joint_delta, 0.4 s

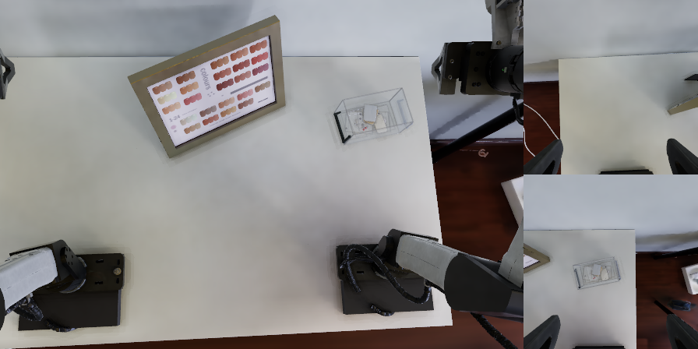R joints -13 78 99 -84 -6 -12, 276 -356 321, 46 -1 -89, 0 -100 1, 94. L joints 12 77 99 -84 7 12, 276 346 326, 48 -3 -88, -4 -100 1, 94. Camera 2 1 867, 21 -8 -97, -4 -100 7

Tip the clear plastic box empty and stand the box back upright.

R497462372578499507442
